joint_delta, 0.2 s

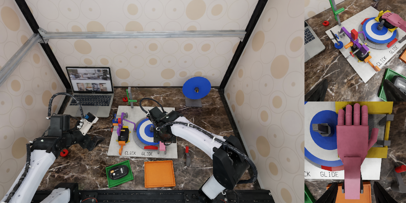R joints 42 91 71 -60 9 42, 256 -117 119, 21 -1 -98, -4 -100 0, 59. L joints -2 53 45 -42 29 30, 253 215 186, 54 -50 -68, -68 -74 0, 93. Camera -135 -54 879, 65 0 -76, -1 -100 0

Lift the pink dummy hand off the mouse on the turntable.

R503514478553517509501
